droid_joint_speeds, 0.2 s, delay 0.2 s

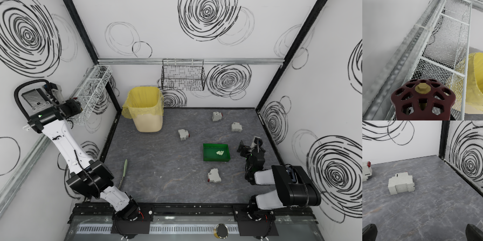R joints -2 84 10 60 15 7, 345 -356 102, 93 -28 -24, -30 -95 -5, 93. L joints 45 98 120 -57 28 4, 372 559 403, 85 16 -50, 30 -93 22, 31. Camera -130 64 888, 65 0 -76, 0 -100 0

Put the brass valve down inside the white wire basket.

[0.00, 0.00, 0.00, 0.00, 0.00, 0.00, 0.00, -0.01, 0.01, 0.04, -0.04, -0.02, 0.02, 0.54]
